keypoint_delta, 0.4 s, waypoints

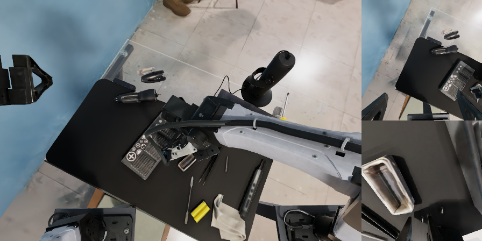R 63 568 109, 2 100 -1, -38 2 92, 20. L -265 271 159, 1 87 48, 100 -1 -1, 92. Camera 587, 1 95 32, 100 -2 0

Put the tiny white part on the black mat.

R510441506500500496496500504 L500500500
